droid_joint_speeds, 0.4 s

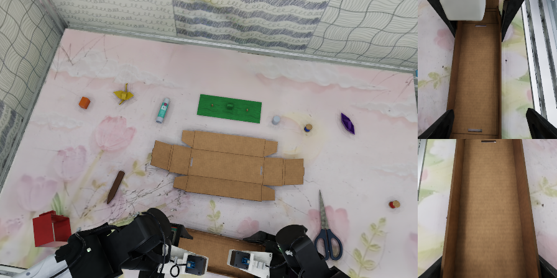R joints 39 76 18 -2 -28 -40, 140 -85 14, 4 64 -77, 100 -6 0, 85. L joints -50 68 30 -22 21 36, 124 59 73, 0 -61 -79, -100 2 -1, 87. Camera 150 12 767, 35 4 -94, 15 -99 1

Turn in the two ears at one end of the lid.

[0.00, 0.00, 0.00, 0.00, 0.00, 0.00, 0.06, 0.33, 0.03, 0.10, -0.32, 0.00, 0.38, 0.00]
